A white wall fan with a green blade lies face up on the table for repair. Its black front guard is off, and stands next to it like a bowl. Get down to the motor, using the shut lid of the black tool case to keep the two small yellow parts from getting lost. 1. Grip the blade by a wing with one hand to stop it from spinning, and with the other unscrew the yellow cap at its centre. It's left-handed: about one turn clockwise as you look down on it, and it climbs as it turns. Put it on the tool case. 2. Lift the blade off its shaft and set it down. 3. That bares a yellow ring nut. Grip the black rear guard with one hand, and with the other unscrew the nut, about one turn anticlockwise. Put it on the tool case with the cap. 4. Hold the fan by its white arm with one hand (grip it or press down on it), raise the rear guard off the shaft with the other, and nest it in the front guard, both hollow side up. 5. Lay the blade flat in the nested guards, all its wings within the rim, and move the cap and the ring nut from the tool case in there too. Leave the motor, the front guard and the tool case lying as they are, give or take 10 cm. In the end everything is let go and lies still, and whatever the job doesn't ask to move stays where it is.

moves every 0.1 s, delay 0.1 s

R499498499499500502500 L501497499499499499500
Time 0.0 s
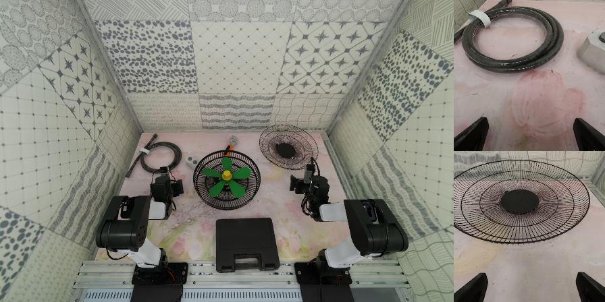C551 R592708376505544589600496496092 L431715373481556581598504520093

R497496499498501503500 L502494499499499498500
R494491498496502507500 L503487497497497495493
R491483499496503511500 L504477498498495492493
R486475499494505516495 L508466497497493488493
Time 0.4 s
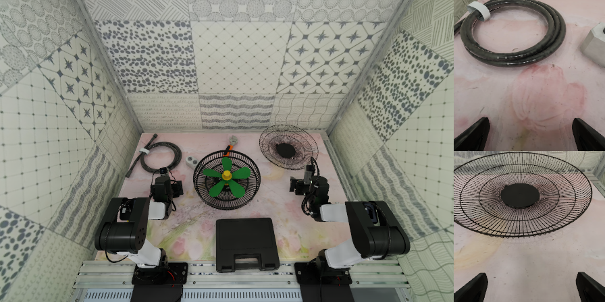C551 R591708374504549587600500495092 L431714372481559578598502522086

R483473498492506519495 L510465494494491486500
R480475494488507522495 L513469489490490484495
R480480491485508523500 L514474485487489483500
R478486489482509524500 L518480483485487483494
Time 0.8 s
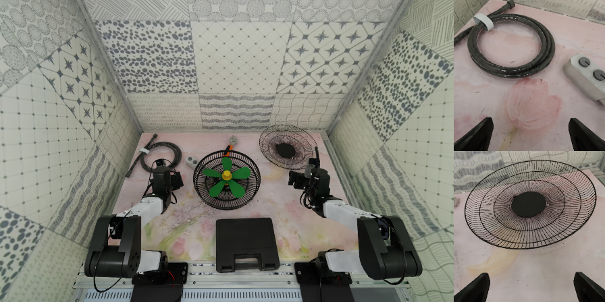C551 R585697375499554584598518490087 L435700373485563576595488529081

R476489488481510524500 L521483482484486483500
R473492489481510524500 L525485484484486483495
R471493490481511524500 L526485484485485484500
R470493492482512523494 L528488486485483485495
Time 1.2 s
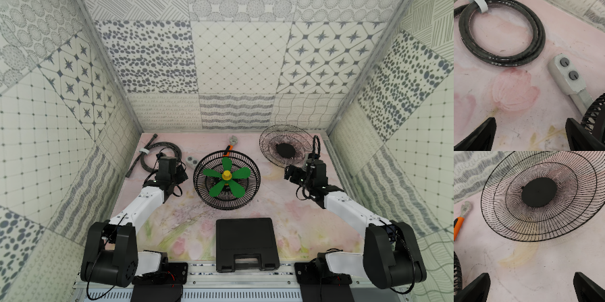C551 R578694374493564576592534480087 L443694372489572568590478538075

R469496493481513522494 L529491486484483486500
R469500493480514521495 L529495487483482487494
R469500494480514521500 L528495487484481487500
R469498494480515521500 L529496488484481488494
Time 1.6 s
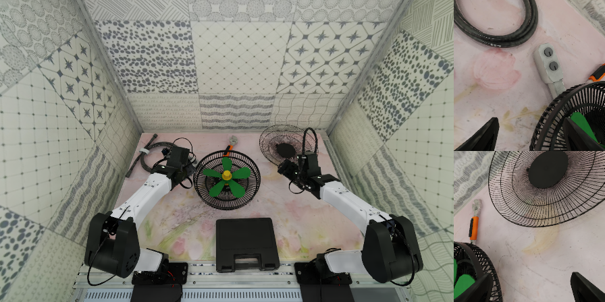C551 R567691373484575564578549462080 L456688372494582556578469554068

R469497495480515520500 L529498488484480489500
R469496495480515519500 L530500490484480490500
R469496494480515518500 L531502490484480490500
R469497494479515518500 L532503490484481490500
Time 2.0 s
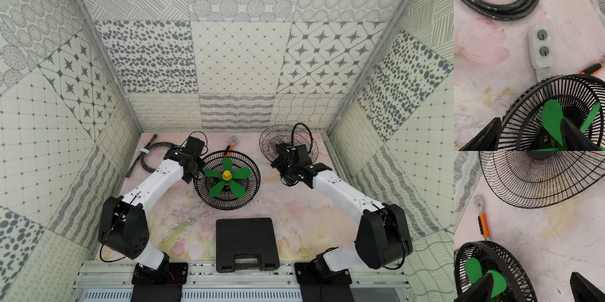C551 R556690373477581553562555444080 L468687372496589545565468569065

R469498495478515517500 L533504489484481490500
R468499496478516516500 L533503489484481490500
R468500496477516516500 L534503489483481491500
R468501497477516515500 L534503489483481492500
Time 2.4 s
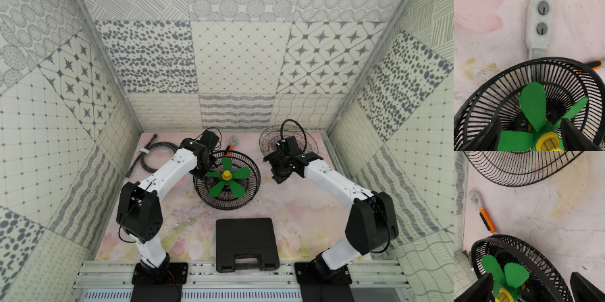C551 R547689374470585543547552429080 L478687373499593536551470581065

R469502498477516515500 L534503488482481493500
R479502496482512510500 L520504485485485496500
R481502495483510509500 L517504484485486497500
R482501495484510507500 L514503483485487498500
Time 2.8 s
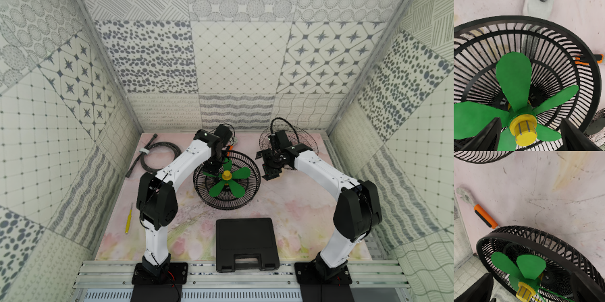C551 R538689375462587531529543414080 L490688374503597525534475591065

R480500498485509507500 L518502487486488498500
R481501497486508506500 L517503486487490498500
R485502495487507505500 L512505484487491499500
R489502496488506504500 L507504485488492500500
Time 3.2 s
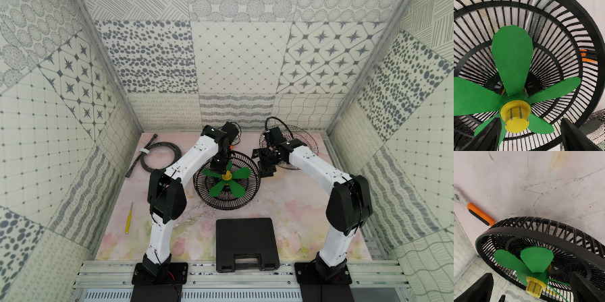C551 R533689377459588525520536409080 L497687375506598519525480595065

R490501496490505503500 L505503486489494501500
R491501496491505503500 L505503486490495501500
R491501496491504502500 L505503486490495501500
R491501496491504502500 L505504486490495501500
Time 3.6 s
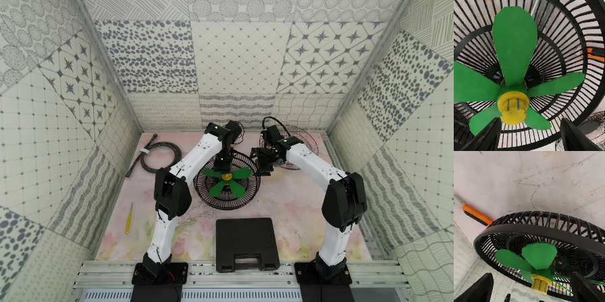C551 R530689377456588520514529405080 L501687374507599515518484597065

R492502497492503501500 L504504487491496502500
R495502495494502501500 L501504486492498503500
R497502495495501500500 L498504486493499503500
R498502495496501499500 L496504486493499503500
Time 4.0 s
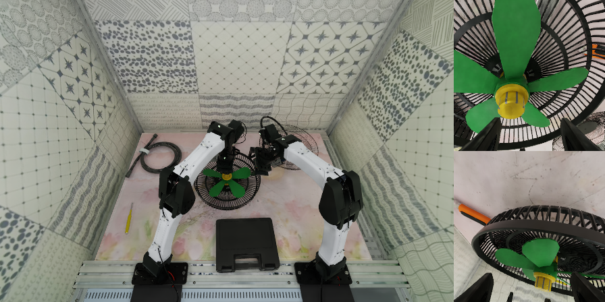C551 R528689377455587518511526404080 L503687374508599512515487598065

R498502496497501499500 L496503488494499503500
R498502496497500499500 L496503488494499503500
R499501497 L496503489494500503500
L497503490495500502500
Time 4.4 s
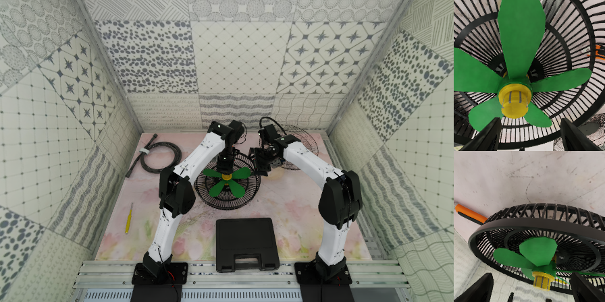C551 R528689376455588516511524403080 L502687373507599510514489598065

L498503492497500502500
L499502495
L499501497
L498501498
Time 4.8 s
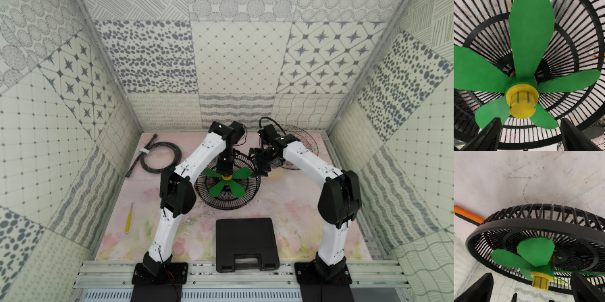C551 R528689376456588515511522403080 L502688371506600508515492599065

L498501500
L498501500
hold
hold
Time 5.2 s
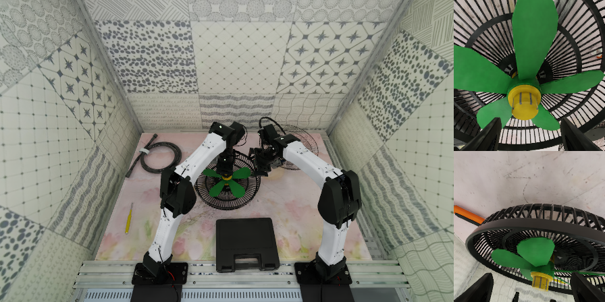C551 R528689376456588515511522403080 L502688371505600506515493599065

L500498502
L500497502
L500497502
R498503500 L500499501499499500500
R497507500 L500501500498499501500
R494513500 L500506498496498503500
R492520499 L500514496494498504500
